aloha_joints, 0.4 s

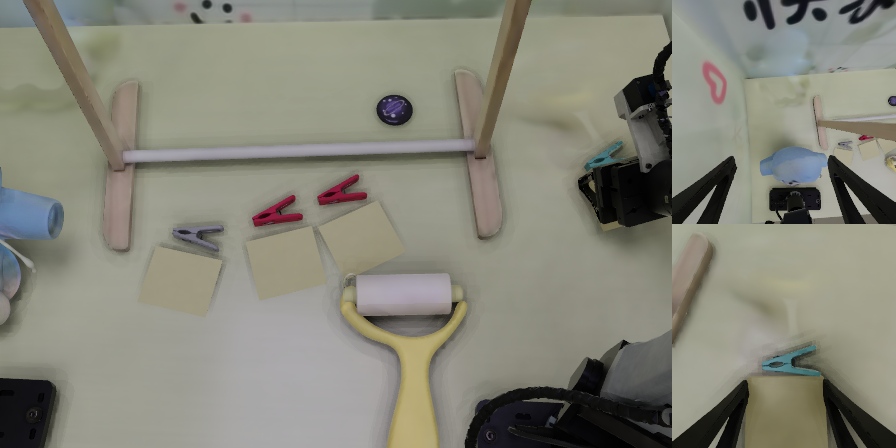R joints -28 89 31 -5 -27 -41, 297 -383 15, 57 21 -80, 33 -94 -2, 74. L joints 12 76 99 -84 6 11, 274 351 322, 49 0 -87, -1 -100 -1, 93. Camera -100 -87 703, 43 3 -90, 5 -100 -1
[0.217, 1.329, 1.722, -1.458, 0.107, 0.196, 1.00, -0.493, 1.559, 0.539, -0.087, -0.472, -0.712, 0.80]

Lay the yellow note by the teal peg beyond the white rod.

[0.217, 1.329, 1.722, -1.458, 0.107, 0.196, 1.00, -0.425, 1.274, 0.562, -0.300, -0.375, -0.512, 0.75]
